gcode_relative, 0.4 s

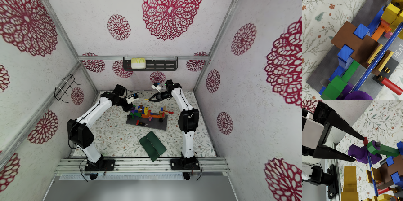R 396 -61 274, -11 94 -33, 60 -20 -77, 14. L 376 86 211, 27 -47 -84, -91 -42 -6, 40. Camera -118 -61 887, 64 -1 -77, -1 -100 0

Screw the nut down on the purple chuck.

T1 G91 G1 X0.0 Y0.0 Z0.0 A0.0 B0.0 C0.0 S0.0
T2 G91 G1 X-0.6 Y1.2 Z2.0 A0.0 B0.0 C0.0 S39.6
